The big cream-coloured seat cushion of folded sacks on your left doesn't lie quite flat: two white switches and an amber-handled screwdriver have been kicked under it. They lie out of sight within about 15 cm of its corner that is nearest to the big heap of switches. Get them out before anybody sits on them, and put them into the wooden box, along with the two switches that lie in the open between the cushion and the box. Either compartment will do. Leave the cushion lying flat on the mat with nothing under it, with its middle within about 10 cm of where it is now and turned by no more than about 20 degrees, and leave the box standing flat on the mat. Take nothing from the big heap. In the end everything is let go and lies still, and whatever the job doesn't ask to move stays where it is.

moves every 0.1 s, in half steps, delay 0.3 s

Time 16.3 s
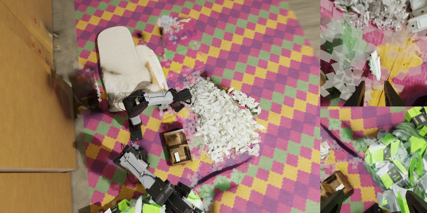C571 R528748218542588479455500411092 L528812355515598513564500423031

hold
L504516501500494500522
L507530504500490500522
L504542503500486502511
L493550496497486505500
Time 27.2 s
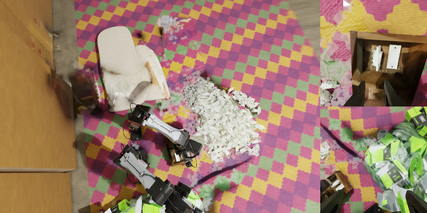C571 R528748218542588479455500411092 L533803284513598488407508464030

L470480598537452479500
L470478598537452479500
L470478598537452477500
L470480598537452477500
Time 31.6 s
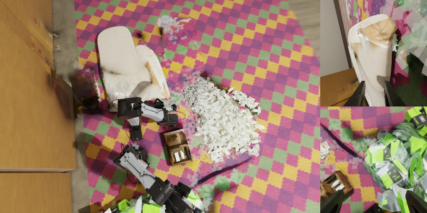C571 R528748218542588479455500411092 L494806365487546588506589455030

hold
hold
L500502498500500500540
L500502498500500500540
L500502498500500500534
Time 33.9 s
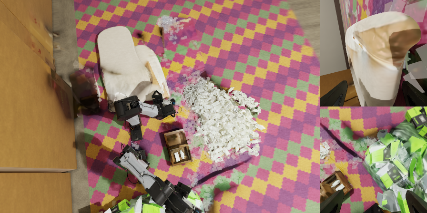C571 R528748218542588479455500411092 L492812376487545589510589456084

L499504504496504507500
L500504502495504505500
L502504500495504503500
hold
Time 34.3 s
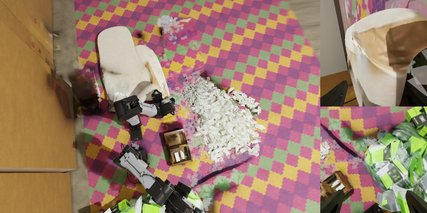C571 R528748218542588479455500411092 L492813378487545589508589456084

hold
hold
hold
hold
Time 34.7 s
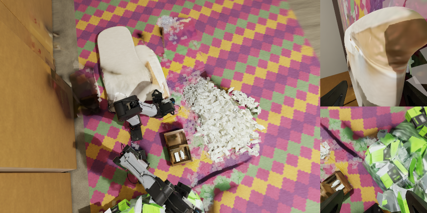C571 R528748218542588479455500411092 L492813378488546588506589455084

hold
hold
hold
hold
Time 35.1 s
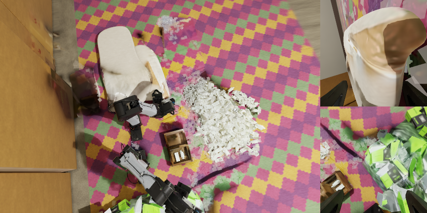C571 R528748218542588479455500411092 L492814378488547588505589454084

hold
L498500500502498500460
L498500500502498500460
L498496502502498500460
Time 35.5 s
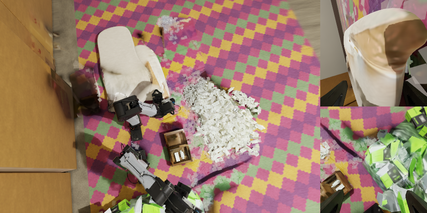C571 R528748218542588479455500411092 L492813378488546588505589454084

L500498502502498498460
L502500500500500498460
L502500500500500500460
L502500500500500500460
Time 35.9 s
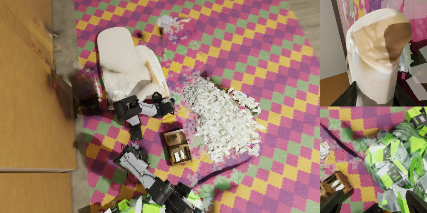C571 R528748218542588479455500411092 L492813378488546588505589454050

L502482500
L502464500
L506464501
L517470506502500492490
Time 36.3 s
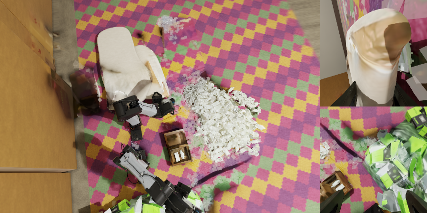C571 R528748218542588479455500411092 L492813378488546588505589454050

L517480506501500494490
L517484506
L517484506
L517484506
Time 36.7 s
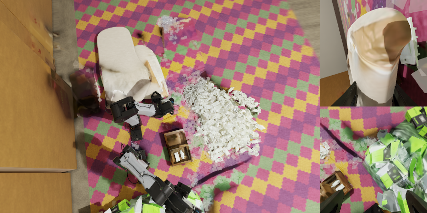C571 R528748218542588479455500411092 L490811378487546588505589454049

L516488503
L510494502
L508496500
L506498499
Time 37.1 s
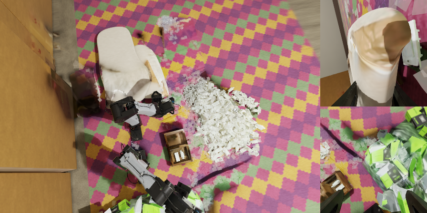C571 R528748218542588479455500411092 L491809378486545588505589455049

L506500499
L504502499
L504502499
hold
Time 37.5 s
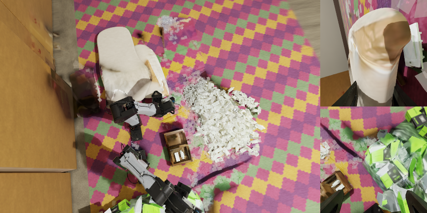C571 R528748218542588479455500411092 L491809378486545588505589455048

L508502520498496500490
L512502539498492500490
L515504554498488500490
L509510555497486504490
L505514554497484505490
L503514556497482504490
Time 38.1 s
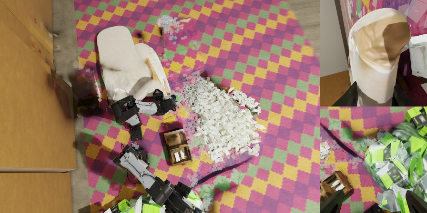C571 R528748218542588479455500411092 L494807384485545588509589456048

L503512556498480502490
L501514557498480502490
L499518557498480500490
L495520556498478500490
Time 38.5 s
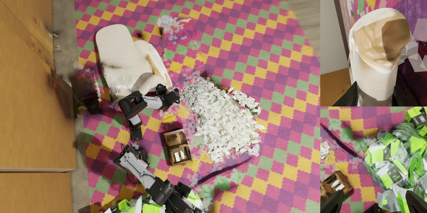C571 R528748218542588479455500411092 L498807393478545587510589456047

L494526550498480500490
L491528543498480500490
L487530534498482500490
L481528521498486500490
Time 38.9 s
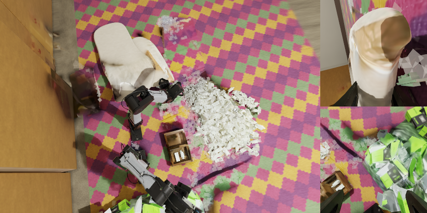C571 R528748218542588479455500411092 L501807402472545585513589457047

L479530514498486500490
L479532514496486499490
L480532516496486499490
L479534514496486497490
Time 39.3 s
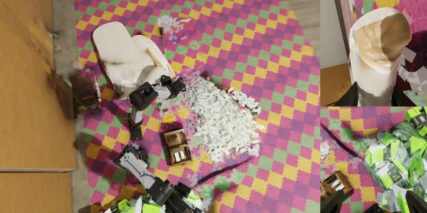C571 R528748218542588479455500411092 L503807408468544584515590458046

L479536512496486497490
L479538512496486497490
L478536510496486497490
L476534505496488497490
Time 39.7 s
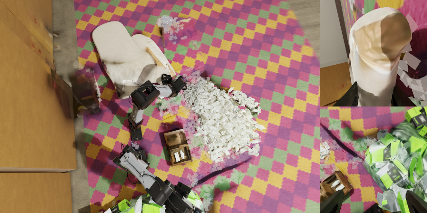C571 R528748218542588479455500411092 L504808410466544583515590459046

L475532501496488497490
L474532499496488497490
L474530499496488497490
L474530499496490497490
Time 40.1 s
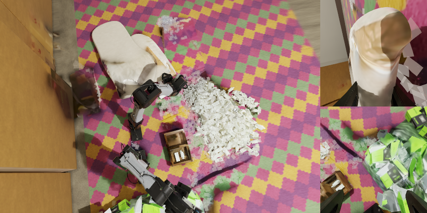C571 R528748218542588479455500411092 L504808412465543583516590459046

L478526498497490495490
L485522495497494495490
L493516494497496493490
L497514495497498493490
